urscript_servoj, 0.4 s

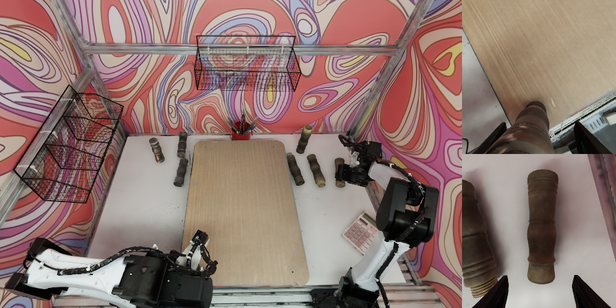R joints -18 110 75 -29 -6 -2, 430 -425 65, 44 -3 -90, -24 -97 -9, 67. L joints -98 51 53 -81 -31 -64, 66 154 189, 47 -24 -85, -50 -87 -3, 67. Camera -112 61 894, 63 -2 -78, -2 -100 1
servoj([-0.3189, 1.9196, 1.3025, -0.5107, -0.1100, -0.0340]) # right
rq_move(67) # right
servoj([-1.7099, 0.8825, 0.9280, -1.4080, -0.5359, -1.1170]) # left
rq_move(64) # left

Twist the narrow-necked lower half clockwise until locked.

rq_move(68) # right
servoj([-1.7524, 0.9818, 0.9820, -1.4914, -0.6317, -1.4888]) # left
rq_move(62) # left
